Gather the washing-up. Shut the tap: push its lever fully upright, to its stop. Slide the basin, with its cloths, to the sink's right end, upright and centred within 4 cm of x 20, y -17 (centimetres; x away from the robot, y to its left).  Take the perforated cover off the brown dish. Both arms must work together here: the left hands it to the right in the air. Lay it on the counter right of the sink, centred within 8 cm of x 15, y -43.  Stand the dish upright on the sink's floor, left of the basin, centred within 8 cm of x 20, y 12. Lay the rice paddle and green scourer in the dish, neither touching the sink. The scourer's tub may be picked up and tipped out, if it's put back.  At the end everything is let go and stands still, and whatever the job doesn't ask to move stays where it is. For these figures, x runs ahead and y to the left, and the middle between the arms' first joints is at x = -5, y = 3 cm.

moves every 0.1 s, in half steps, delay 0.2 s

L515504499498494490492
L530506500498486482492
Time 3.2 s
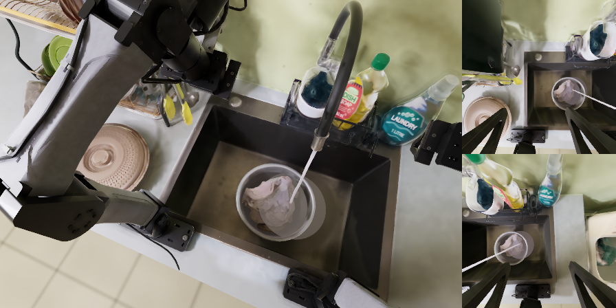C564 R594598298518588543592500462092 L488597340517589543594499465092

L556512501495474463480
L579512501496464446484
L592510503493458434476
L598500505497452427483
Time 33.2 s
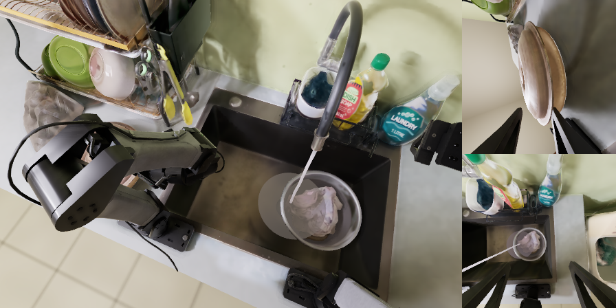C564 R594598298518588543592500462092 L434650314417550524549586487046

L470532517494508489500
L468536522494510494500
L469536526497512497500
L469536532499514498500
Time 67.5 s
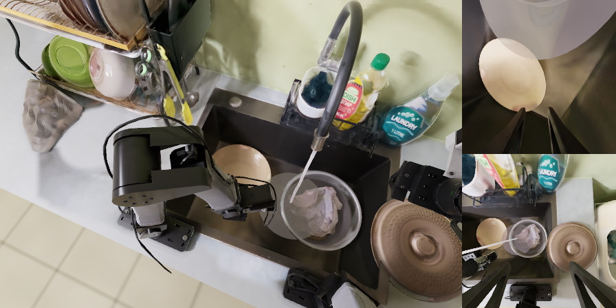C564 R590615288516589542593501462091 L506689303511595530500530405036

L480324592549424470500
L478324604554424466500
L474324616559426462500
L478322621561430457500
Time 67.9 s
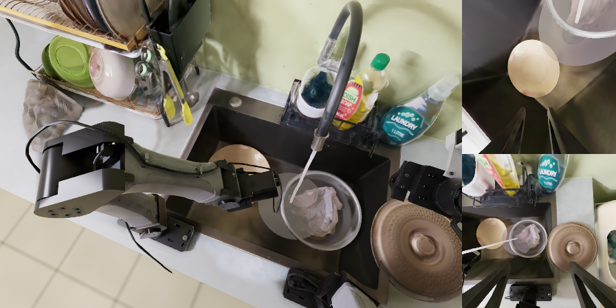C564 R590615288516589542593501462091 L506667310512590543534537414036

L480320626566432453500
L483316629568434452500
L484314631572434451500
L484308633573436448500
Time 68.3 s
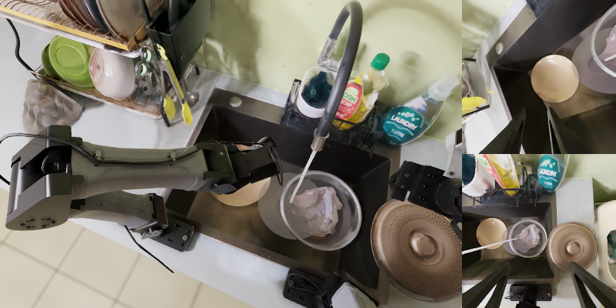C564 R590615288516589542593501462091 L504647326510577563567542439036

L484302633576434447500
L488292636580434444500
L490284638584432444500
L489290636583428447500
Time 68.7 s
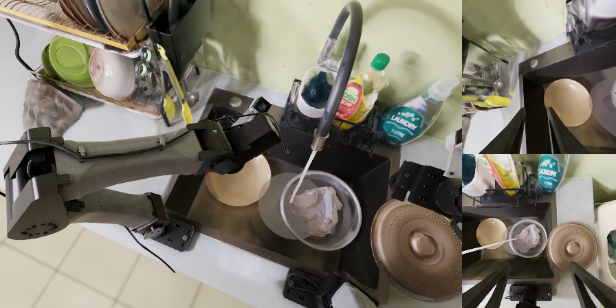C564 R590615288516589542593501462091 L504631340506561579585539464036

L487294634580426452500
L482292632581424454500
L473292631582422456500
L463294628581418458500
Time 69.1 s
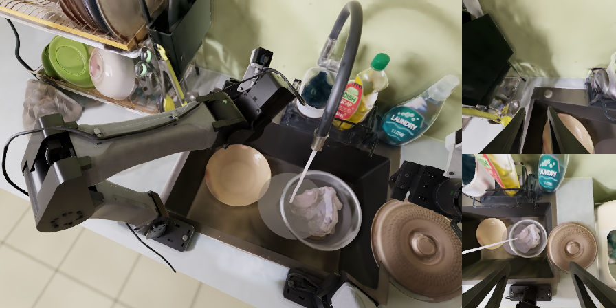C564 R590615288516589542593501462091 L507612360492539592596528496036

L450308627573418467500
L439320624563418475500
L427350603551426484500
L424372583540432492500
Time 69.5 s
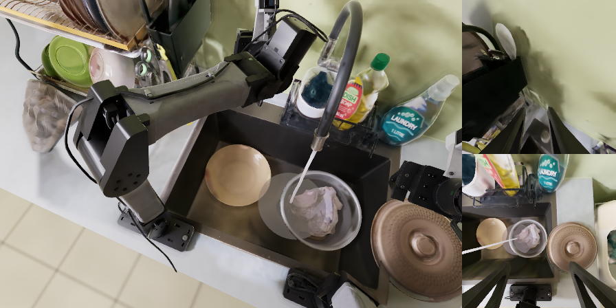C564 R590615288516589542593501462091 L508593385468517593595512530036

L430400547530446495500
L440414524524454496500
L447428496521464494500
L453432483519468493500
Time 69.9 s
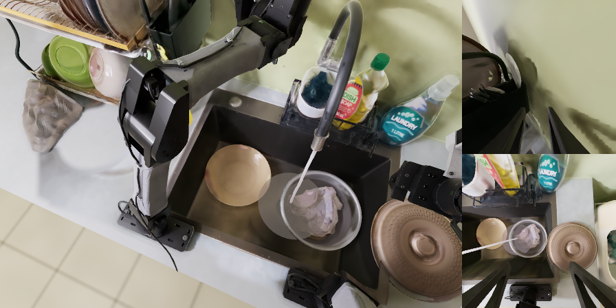C564 R590615288516589542593501462091 L504585400451507587587507549036

L456440478519472493500
L458442477518472491500
L458446477516474492500
L458448477516474492500
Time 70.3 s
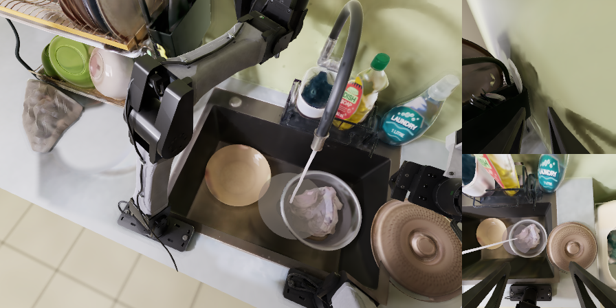C564 R590615288516589542593501462091 L504583401449506586586507550036

L461452480514476493500
L465462481511480494500
L475474484507484495500
L482488485504490499500
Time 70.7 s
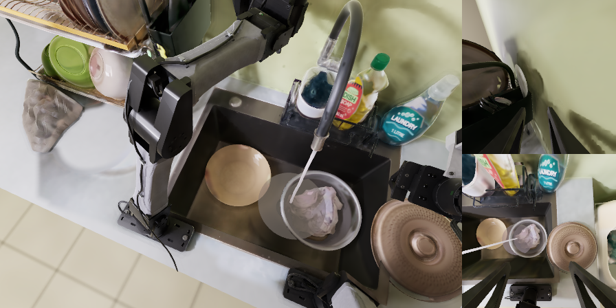C564 R590615288516589542593501462091 L501578400444503583583502556036

L488494490502494499500
L494498494
L496500495
hold
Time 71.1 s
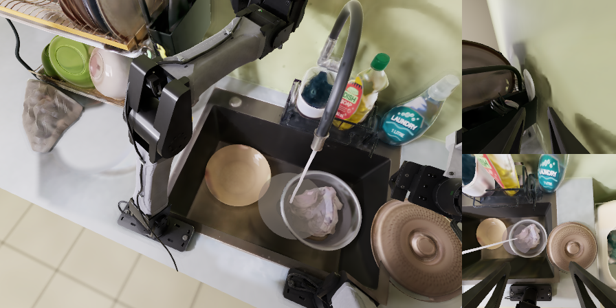C564 R590615288516589542593501462091 L499577398440502580580500560036

hold
hold
hold
L499496498
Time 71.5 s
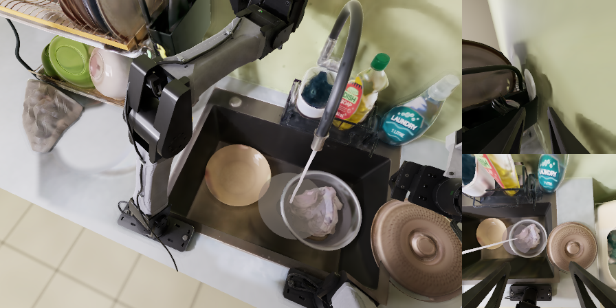C564 R590615288516589542593501462091 L499577398440502580580501560036

L499494498
L500494500
hold
hold
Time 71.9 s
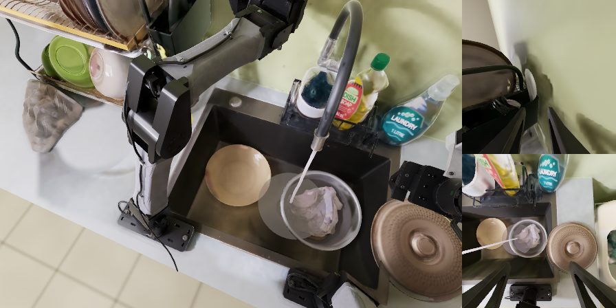C564 R590615288516589542593501462091 L498576398440502580580500560036

L503502501
hold
L488506515498494501500
L474508528498486501500
L459510545500476500500
L456520556500470500500
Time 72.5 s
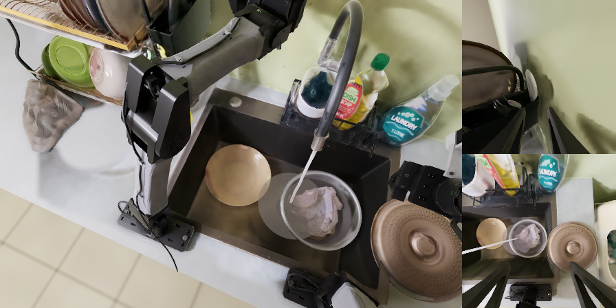C564 R590615288516589542593501462091 L495574399437502578578499563036

L468540554495470504500
L478552546490472508500
L493548528490480508500
L499538515492486507500
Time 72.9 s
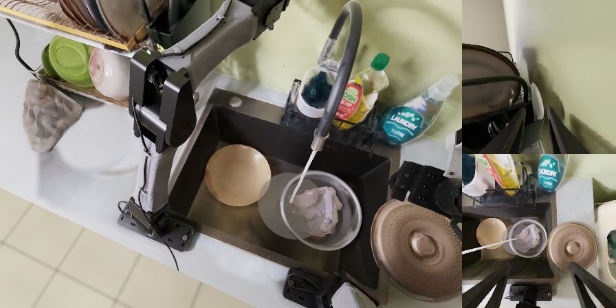C564 R590615288516589542593501462091 L488574406429501570570496571036

L503532508494490506500
L505530507496492506500
L505530509495494504500
L508532510495494504500
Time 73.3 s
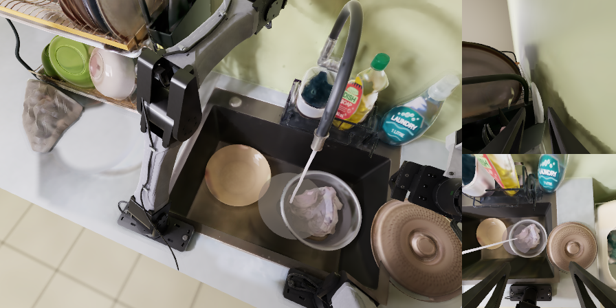C564 R590615288516589542593501462091 L487574406426502568568498574036

L508530510495496504500
L507526508495496504500
L504520505495498504500
L501508502
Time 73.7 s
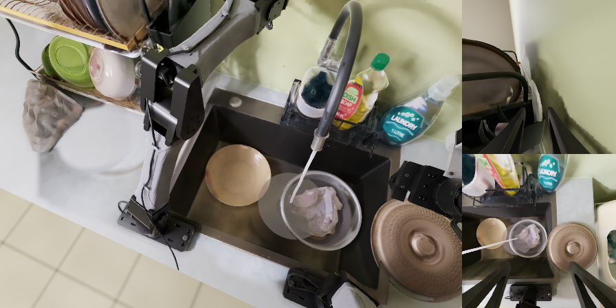C564 R590615288516589542593501462091 L488577407425502566566499575036

L499494498
L499488496
L499488496
L499488496
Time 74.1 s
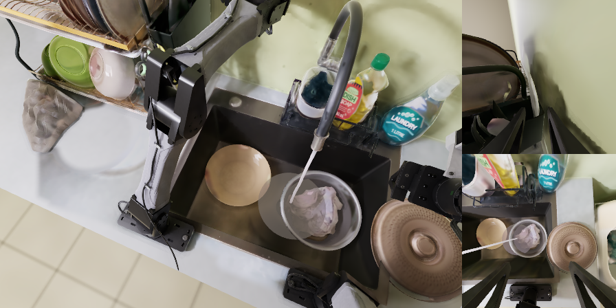C564 R590615288516589542593501462091 L489579408425502566566502575036

L499488496
L499490496
L499490496
L499492496
L499492496
L499492498
L499492498
L499492498
L499492498
L499494498
L499494498
L499496498502500499495
L499496498502500499495
L499496498500500500495
L497498499500500500495
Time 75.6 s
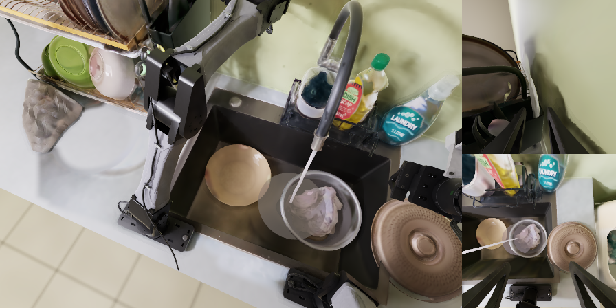C564 R590615288516589542593501462091 L489579408425502566566500575032

L497498499498500501495
L499498498498500501495
L499498498498500501495
L497498499498500501495
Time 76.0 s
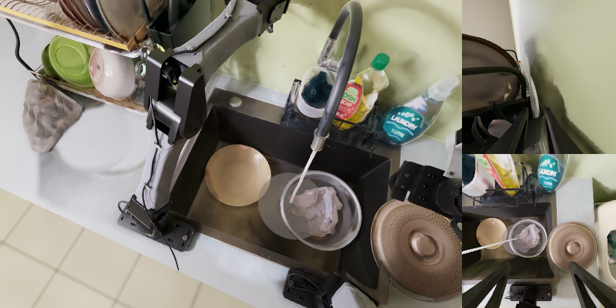C564 R590615288516589542593501462091 L489579408425502566566500575025

L499502498498500501495
L500504500498500501495
L500502500500500500495
L500502500500500500495
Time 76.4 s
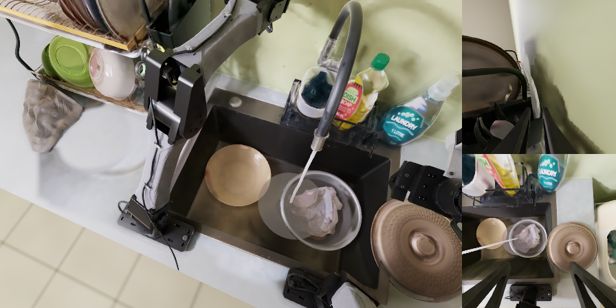C564 R590615288516589542593501462091 L488578407425502566566501575018

L501502502500500500495
L501502502500500500495
L501502502500500500495
L501502502500500500495
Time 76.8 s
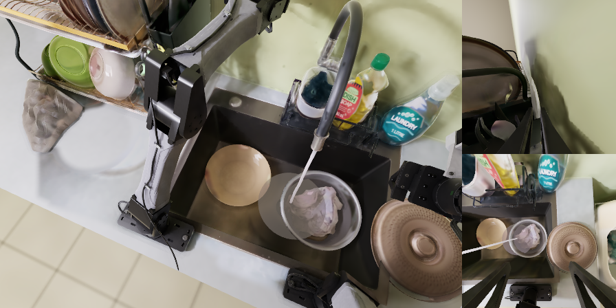C564 R590615288516589542593501462092 L488578407425502566566501575010

L501502502500500500495
L501502502500500500495
hold
hold
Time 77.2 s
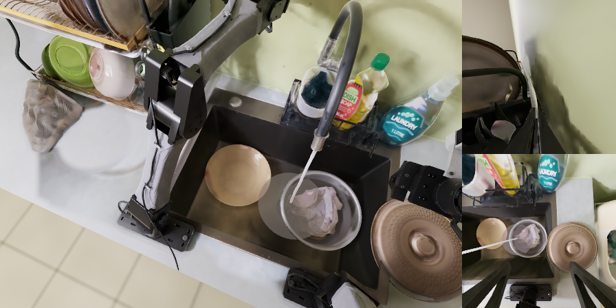C564 R590615288516589542593501462092 L488578407425502566566500575005

L500502500500500500509
hold
hold
hold
hold
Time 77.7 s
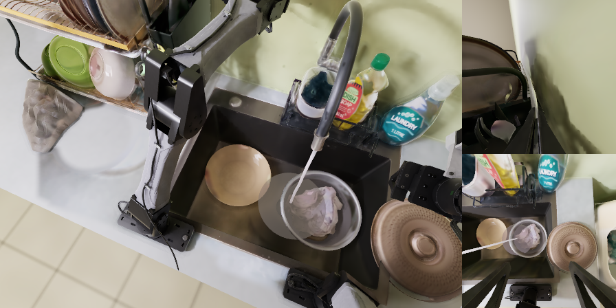C564 R590615288516589542593501462092 L488578407425502566566500575005

L500492500
L500482500
L500474500
L501470502
L503488503493500505500
L505510507490500508500
L508528510487500511500
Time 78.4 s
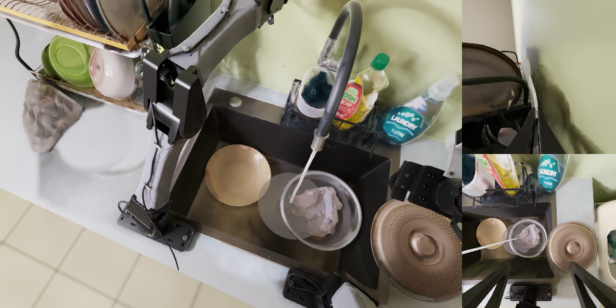C564 R590615288516589542593501462092 L487570406425501566566493575005

L509534512487500511500
L509534514487500511500
L508528510488500509500
L505520509491500505500
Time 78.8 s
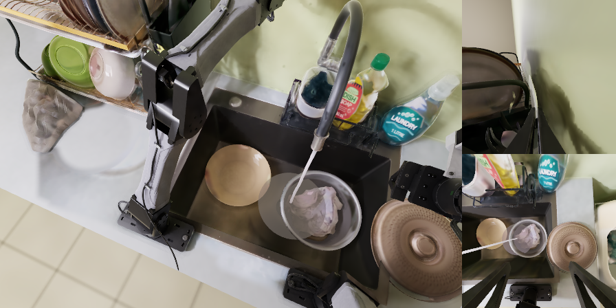C564 R590615288516589542593501462092 L488571406425501566566496575005

L505520509493500505500
L505518509495500504500
L504514505
L501506502
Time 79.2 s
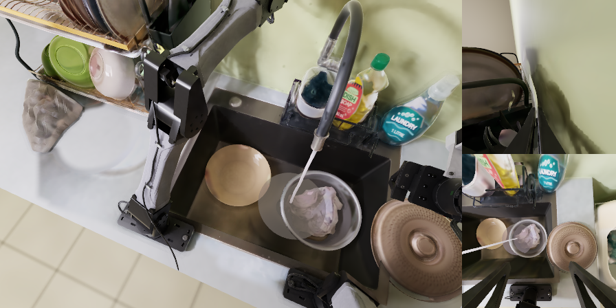C564 R590615288516589542593501462092 L488573407425502566566500575005

hold
hold
hold
hold
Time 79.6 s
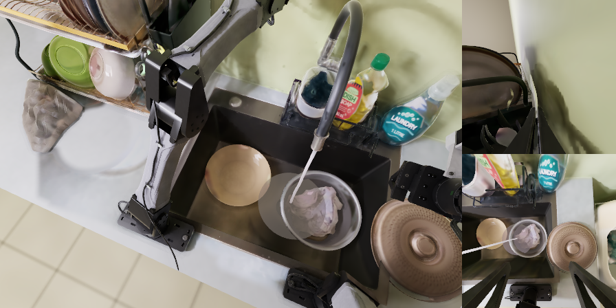C564 R590615288516589542593501462092 L488574407425502566566501575005

L500496500
L499480498
L499468498
L499452498
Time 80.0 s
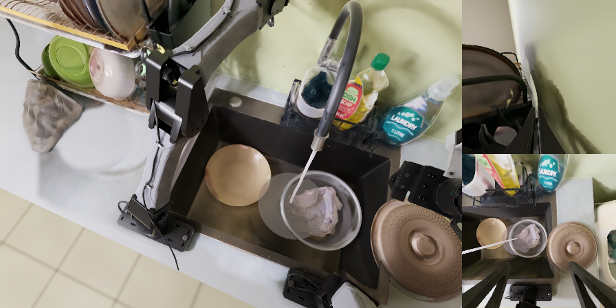C564 R590615288516589542593501462092 L489574408425502566566501575005

L499440498
L501440496499502503500
L503446497496504508500
L505446496496508512500
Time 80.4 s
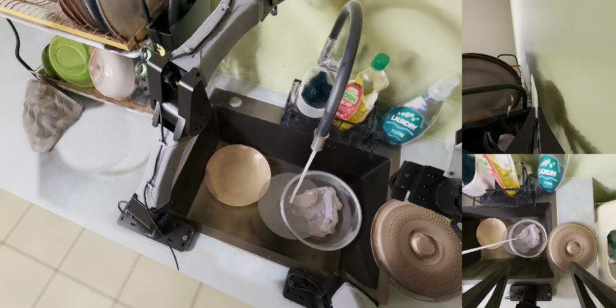C564 R590615288516589542593501462092 L489564407425501566566496575005

L511436496500514511500
L513418489507520508500
L506384475517524505500
L500382470520524501500
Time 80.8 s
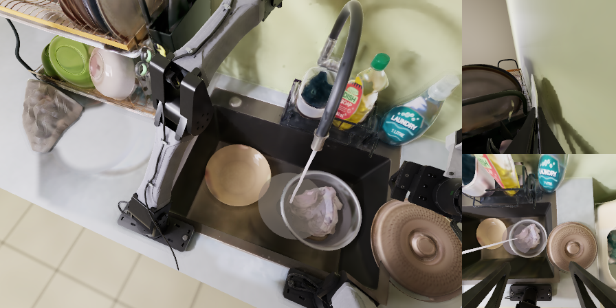C564 R590615288516589542593501462092 L490564409426499567567507574005

L499384468521522499500
L502404471519518495500
L503426478516516496500
L503436480515514495500
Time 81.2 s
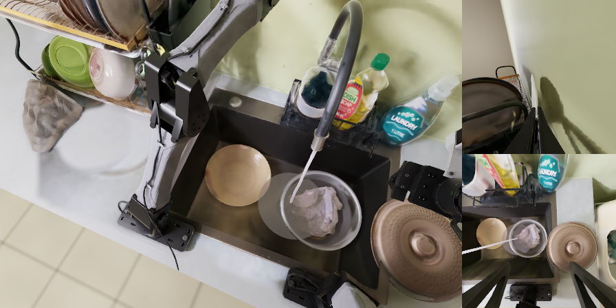C564 R590615288516589542593501462092 L490556408429495571570507571005

L501440480515514495500
L501442480515514495500
L501442480515514495500
L499448479512510493500
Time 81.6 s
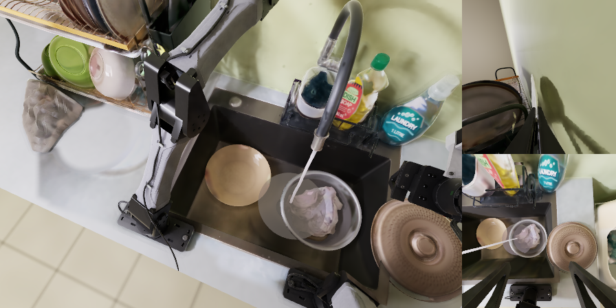C564 R590615288516589542593501462092 L491555408431495572571507570005

L496460482511508494500
L497476491507504495500
L500494500
L502506506
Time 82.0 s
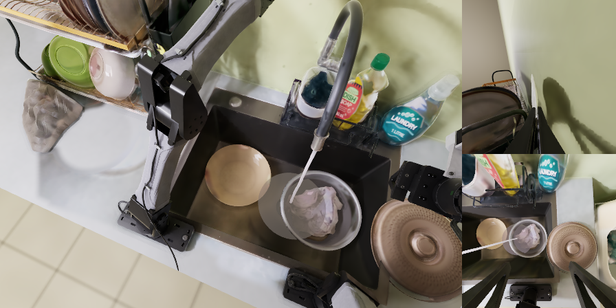C564 R590615288516589542593501462092 L490547405434492575575501566005

L505512507
L505512507
L503512508
L503512508
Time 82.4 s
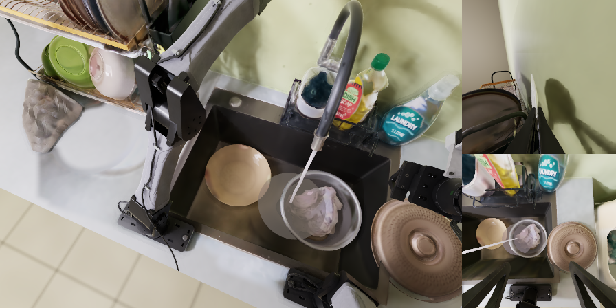C564 R590615288516589542593501462092 L490546405434492575575499566005

L505514507
L505514507
L505514507495498504500
L505514507495498504500
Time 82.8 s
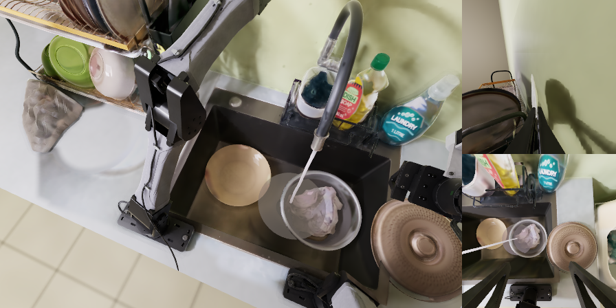C564 R590615288516589542593501462092 L490546405434492575575498566005

L505512507
L505512507
L502512506
L501508504
L500504500
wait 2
